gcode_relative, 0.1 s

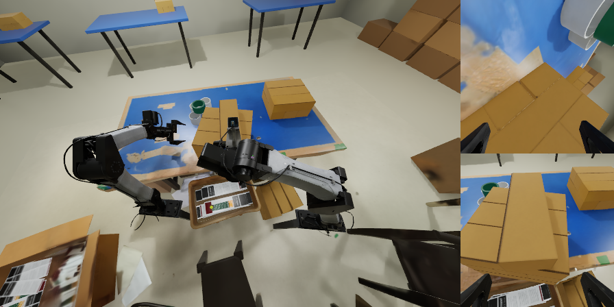R 213 24 319, 88 7 -47, 9 -100 2, 94. L 411 349 124, 53 -57 -63, 75 -3 66, 94. Camera -84 3 717, 52 7 -85, 8 -100 -3

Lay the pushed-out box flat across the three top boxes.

M2
